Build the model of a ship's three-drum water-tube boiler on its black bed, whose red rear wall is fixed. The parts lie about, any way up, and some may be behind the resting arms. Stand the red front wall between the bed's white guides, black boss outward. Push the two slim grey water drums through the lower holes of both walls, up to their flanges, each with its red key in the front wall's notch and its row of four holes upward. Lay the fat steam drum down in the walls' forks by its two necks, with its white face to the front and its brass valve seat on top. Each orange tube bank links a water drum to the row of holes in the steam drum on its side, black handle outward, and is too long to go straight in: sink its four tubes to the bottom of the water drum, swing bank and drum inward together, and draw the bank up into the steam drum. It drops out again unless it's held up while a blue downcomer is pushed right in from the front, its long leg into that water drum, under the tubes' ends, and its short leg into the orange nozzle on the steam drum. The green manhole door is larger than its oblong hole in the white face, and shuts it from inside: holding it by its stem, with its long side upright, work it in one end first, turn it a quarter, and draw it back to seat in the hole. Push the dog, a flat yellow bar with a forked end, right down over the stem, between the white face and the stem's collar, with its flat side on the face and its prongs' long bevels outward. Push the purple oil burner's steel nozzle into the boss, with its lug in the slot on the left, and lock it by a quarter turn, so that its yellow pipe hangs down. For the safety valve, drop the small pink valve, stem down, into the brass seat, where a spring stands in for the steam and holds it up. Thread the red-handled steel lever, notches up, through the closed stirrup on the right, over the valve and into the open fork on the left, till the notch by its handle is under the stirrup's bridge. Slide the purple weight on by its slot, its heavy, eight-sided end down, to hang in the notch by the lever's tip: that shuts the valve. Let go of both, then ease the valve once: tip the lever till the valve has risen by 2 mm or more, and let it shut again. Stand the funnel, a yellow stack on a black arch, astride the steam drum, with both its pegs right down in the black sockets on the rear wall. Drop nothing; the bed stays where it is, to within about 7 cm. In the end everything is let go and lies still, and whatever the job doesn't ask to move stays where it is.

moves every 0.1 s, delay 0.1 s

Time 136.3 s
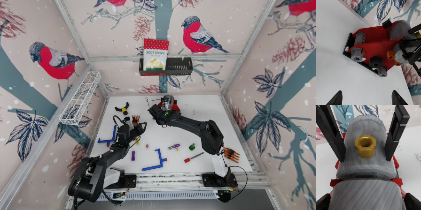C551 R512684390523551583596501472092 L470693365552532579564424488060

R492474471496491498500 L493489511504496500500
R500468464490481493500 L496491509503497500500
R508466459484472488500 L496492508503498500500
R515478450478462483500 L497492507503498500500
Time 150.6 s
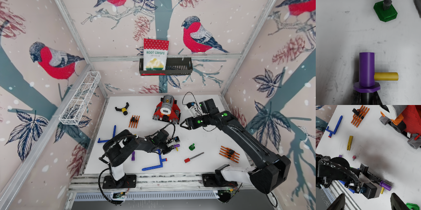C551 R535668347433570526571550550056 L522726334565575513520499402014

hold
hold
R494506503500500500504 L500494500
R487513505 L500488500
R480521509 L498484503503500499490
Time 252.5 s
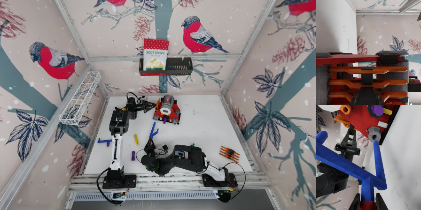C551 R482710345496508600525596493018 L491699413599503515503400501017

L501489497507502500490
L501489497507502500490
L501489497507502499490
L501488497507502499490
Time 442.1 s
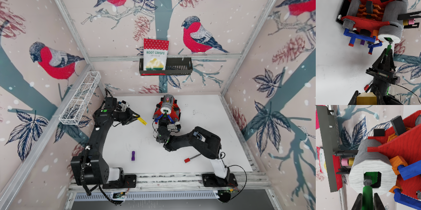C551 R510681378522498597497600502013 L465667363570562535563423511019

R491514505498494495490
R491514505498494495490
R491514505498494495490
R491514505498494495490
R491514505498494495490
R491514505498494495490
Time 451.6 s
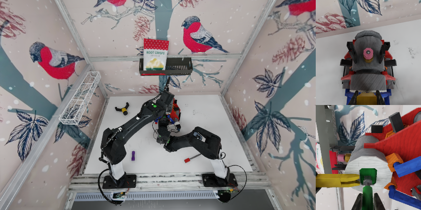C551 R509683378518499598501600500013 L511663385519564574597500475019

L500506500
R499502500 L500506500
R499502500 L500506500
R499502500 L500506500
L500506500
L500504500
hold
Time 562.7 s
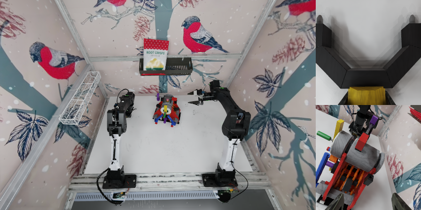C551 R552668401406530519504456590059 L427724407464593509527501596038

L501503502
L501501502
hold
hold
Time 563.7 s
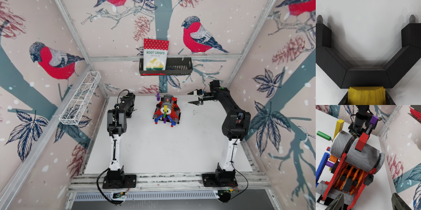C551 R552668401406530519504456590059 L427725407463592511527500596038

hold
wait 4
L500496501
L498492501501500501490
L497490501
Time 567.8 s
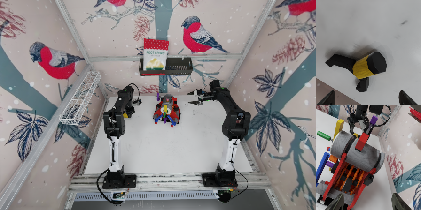C551 R552668401406530519504456590059 L434707405476596515545525414078

L506516496481548507500
L505517495482545507500
L505514495485538506500
L504512496487532505500
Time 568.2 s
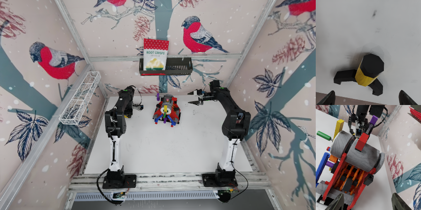C551 R552668401406530519504456590059 L435710405477596512501512401078

L504510496489524504500
L503511497491518503500
L503508497493512503500
L503505497495507502500
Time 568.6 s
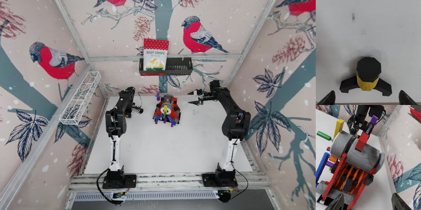C551 R552668401406530519504456590059 L435712405476597510478505403078

L504503497496504502500
L504504497496502502500
L503504498497502502500
L503503498497501502500
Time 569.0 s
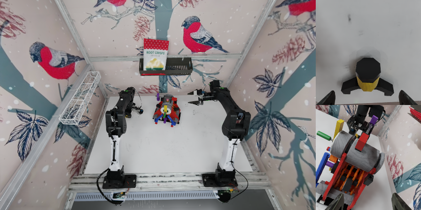C551 R552668401406530519504456590059 L435712405476597510475504403078

L503504497497501501500
L503503497497501501500
L503504497497501502500
L503504497497501501500
L503504497497501501500
L503504497497500501500
L504504497497500501500
L504504497496500501500
L504504497497500501500
L504504497497500501500
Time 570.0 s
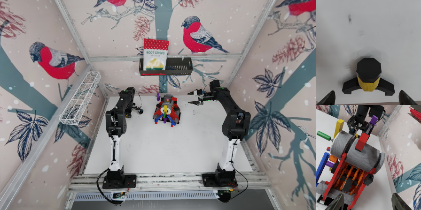C551 R552668401406530519504456590059 L435712405477597510474504404078

L504504496497500501500
L503504495496500501500
L503504495496500501500
L503504495496501501500
L504504496496501501500
L504504496496500501500
L504504496496500501500
L504504496497500501500
L504504496497500501500
L504504496496500501500
L503511495496500502500
L502518496496501501500
L501525496496500501500
L500529496496500501500
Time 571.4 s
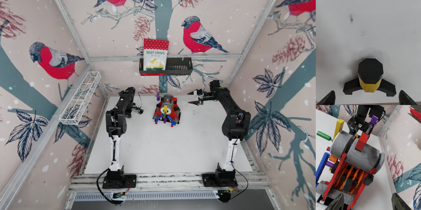C551 R552668401406530519504456590059 L435713405477597511473505404078

L500528498496501501500
L499528499497501501500
L498525498497500501500
L497523497496500501500
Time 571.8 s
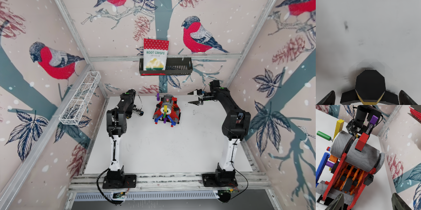C551 R552668401406530519504456590059 L435719405477597511473504404078

L497517497497500501500
L498513497496500501500
L498511495496499501500
L499509495496499501500
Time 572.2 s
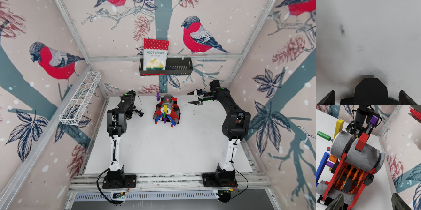C551 R552668401406530519504456590059 L435722406477597511472504404078

L499508495496499501500
L499508495496499501500
L499508495496499501500
L499508495496499501500
L499508495496499501500
L499508495496499501500
L499507495496499501500
L499503497
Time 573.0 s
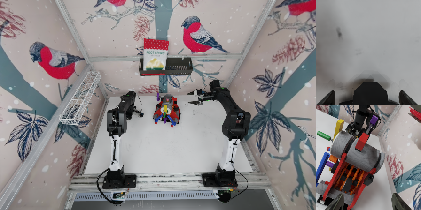C551 R552668401406530519504456590059 L435724405476597510472503404078

L499499499
L499496500
L499496501
L499496501
L499496501
L499496500
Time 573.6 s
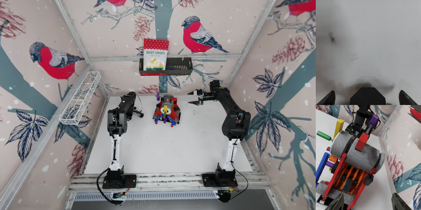C551 R552668401406530519504456590059 L435725405476597508472501404078

L499497500
L499497500
L499497500
L499497500
L499498500
L499498500
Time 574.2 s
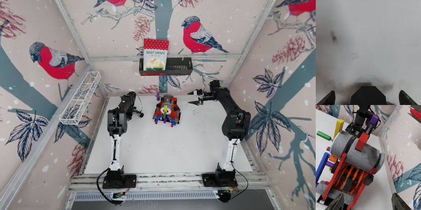C551 R552668401406530519504456590059 L435725405476597508472501404078

hold
hold
L499498500500500501460
L499498500500500501460
L499498500500500501465
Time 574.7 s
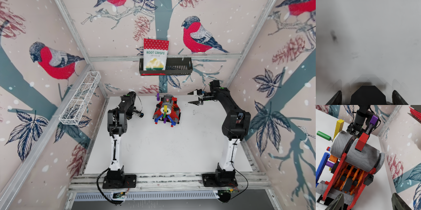C551 R552668401406530519504456590059 L435725405476597508472501404061

L499499500500500501486
L499499500500500501488
L499498500500500501488
L499499500500500501488
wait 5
L500490500
L500481500
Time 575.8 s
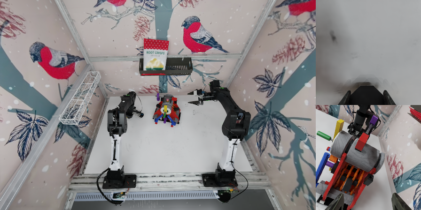C551 R552668401406530519504456590059 L435725405476597508472501404038

L500476500
L499474500
L501473504504499502490
L503470509508498503490
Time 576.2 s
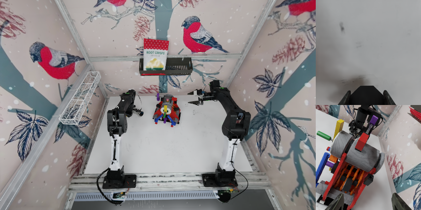C551 R552668401406530519504456590059 L435720405476597508472501404038

L509455520518493502490
L514438530526490500490
L522416538536486497490
L527396545544483494490
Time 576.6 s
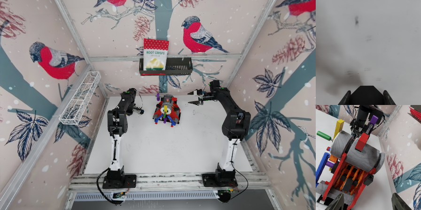C551 R552668401406530519504456590059 L436715408474596514478508403038

L529384544547481490490
L529382541548480487490
L530386533546480483490
L531389526545480480490
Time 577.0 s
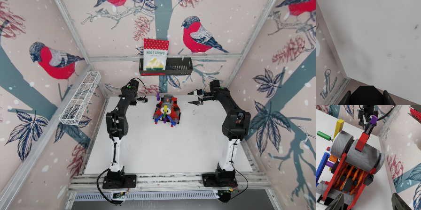C551 R552668401406530519504456590059 L446690419477587544496544410038

L533387520545481476490
L535382517546481472490
L537377512546482468490
L538373507546483464490
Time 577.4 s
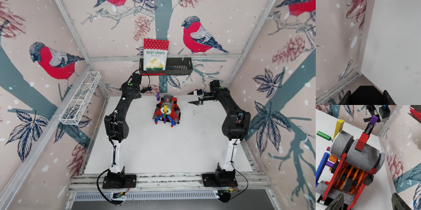C551 R552668401406530519504456590059 L456669424484574566521568429038

L541374500545485459490
L544376495544486455490
L549383491540488450490
L553390488538490446490
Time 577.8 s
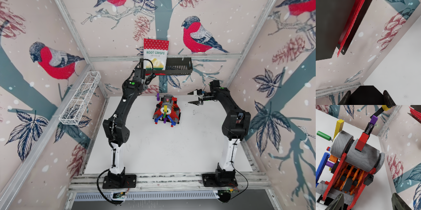C551 R552668401406530519504456590059 L470645424495555583554572456038

L559409488531492444490
L561425487525494444490
L556446490518496451490
L549461495514497457490
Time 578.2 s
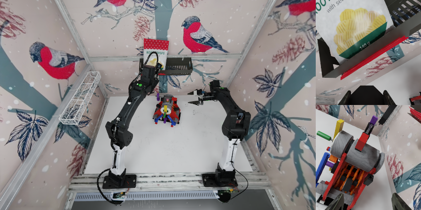C551 R552668401406530519504456590059 L491632421510539591584546471038

L540475500510497466490
L535488504506497472490
L533501506503498477490
L533505505502499481490
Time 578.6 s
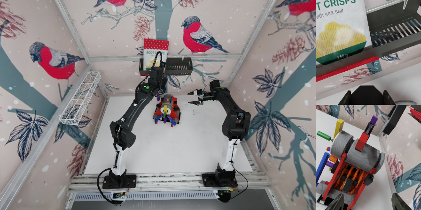C551 R552668401406530519504456590059 L504632419518536592594521473038

L532503503503499483490
L532502502503500484490
L530504503503500486490
L528509504502500487490
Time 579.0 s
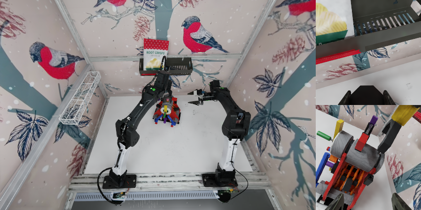C551 R552668401406530519504456590059 L513641419521540589596509473038

L523508504502500490490
L519504503502500492490
L513495503504500493490
L509486502506500493490
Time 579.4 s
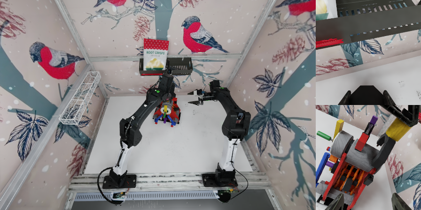C551 R552668401406530519504456590059 L518649419522544587596503473038

L506480501507500493490
L506479501507500494490
L506479501507500494490
L506479501507500494490
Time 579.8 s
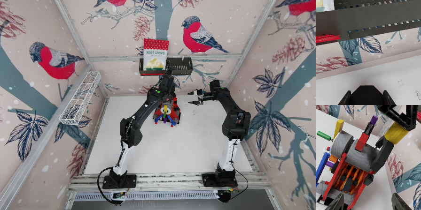C551 R552668401406530519504456590059 L518650419522544587597502474038

L506479501508501495490
L506478501508501495490
L506478501508501495490
L506477501508501495490
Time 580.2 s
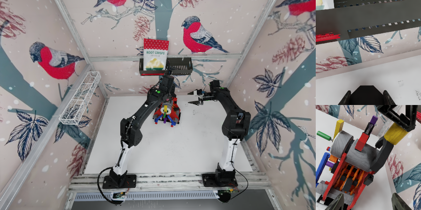C551 R552668401406530519504456590059 L518650420522544587597502474038

L506477501508501495490
L506477501508501495490
L506477501508501495490
L506477501508501495490
L506478501507501495490
L504480500506500495490
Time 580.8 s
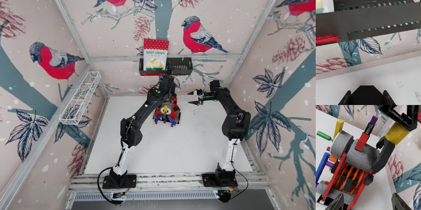C551 R552668401406530519504456590059 L519649420523543587597501474038

L502483500505500496490
L501484500505500497490
L500485500504500497490
L500485500504500497490
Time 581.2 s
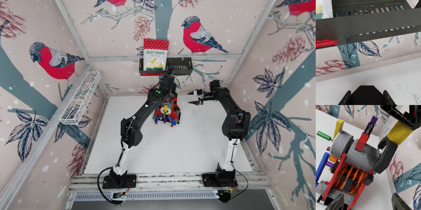C551 R552668401406530519504456590059 L520648420524541588596500474038

L499486500504500497490
L499485499504500497490
L499485499504500498490
L499484499504500498490
L499482499504500497490
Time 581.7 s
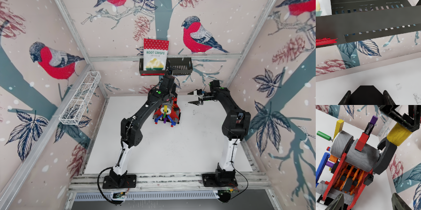C551 R552668401406530519504456590059 L520649420524541588596500474038

L499482499504500497490
L499485499504500497490
L499488499504500498490
L500492499504500498490
L499493498504499498490
L499490497505499498490
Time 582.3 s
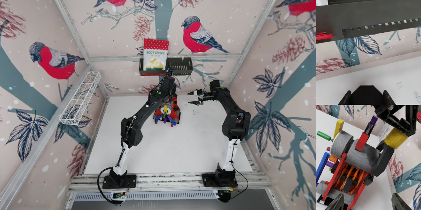C551 R552668401406530519504456590059 L521653420523543587596501474038

L498486496506499497490
L497484495505499498490
L497482495506500498490
L497480495505500498490
